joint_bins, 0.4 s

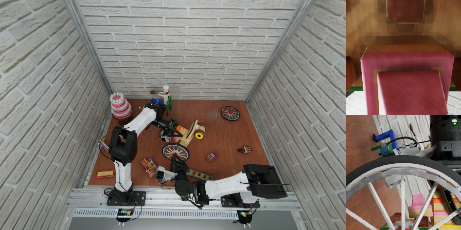R joints 91 93 41 38 72 -56, 158 54 186, 95 31 -9, 19 -30 93, 27. L joints -22 113 95 -78 78 -100, 278 15 229, -39 -90 -21, 91 -33 -26, 31. Camera -115 67 889, 62 0 -79, 1 -100 1

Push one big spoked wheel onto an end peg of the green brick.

128 127 128 127 128 128 0 128 130 131 121 128 135 0
